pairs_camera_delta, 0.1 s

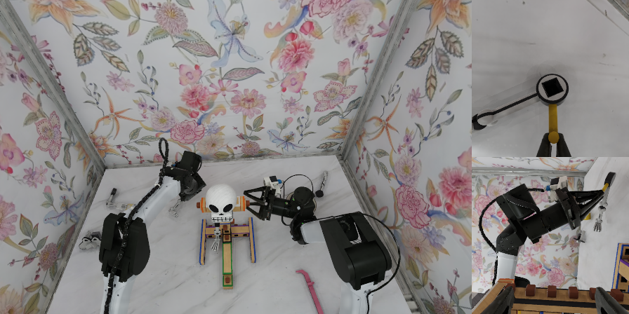R 37 142 824, -97 -19 18, 0 68 73, 71. L -161 132 978, 5 28 96, 79 -59 13, 7. Camera 866, -2 -70 -72

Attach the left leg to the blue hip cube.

R: position x=+9 y=-37 z=+34 rotation rx=+0.0 ry=+4.2 rz=+7.7 grip=+1 | L: position x=+37 y=-32 z=-30 rotation rx=+2.9 ry=+11.3 rz=-6.8 grip=-7
